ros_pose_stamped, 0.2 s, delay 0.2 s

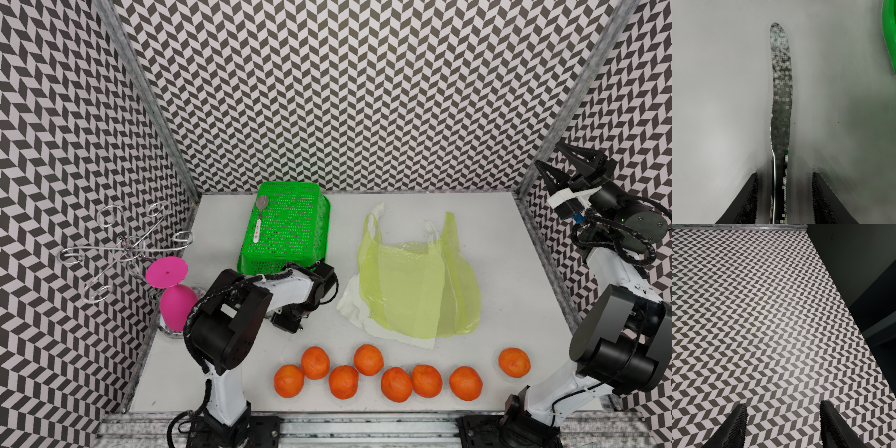R 401 -343 457, 62 73 30, -15 -26 95, 50. L 272 231 14, 15 48 -86, 96 -29 1, 40. Camera -120 67 903, 63 1 -78, 0 -100 -1
right_pose: {position: {x: 0.4005, y: -0.3426, z: 0.4571}, orientation: {x: 0.220, y: 0.550, z: 0.763, w: 0.259}}
right_gripper: {position: 0.0502}
left_pose: {position: {x: 0.2719, y: 0.2308, z: 0.0143}, orientation: {x: -0.774, y: -0.577, z: -0.212, w: 0.154}}
left_gripper: {position: 0.0396}

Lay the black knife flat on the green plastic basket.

right_pose: {position: {x: 0.4006, y: -0.3426, z: 0.4570}, orientation: {x: 0.220, y: 0.550, z: 0.763, w: 0.259}}
right_gripper: {position: 0.0503}
left_pose: {position: {x: 0.2690, y: 0.2319, z: 0.0159}, orientation: {x: -0.775, y: -0.576, z: -0.207, w: 0.158}}
left_gripper: {position: 0.0000}
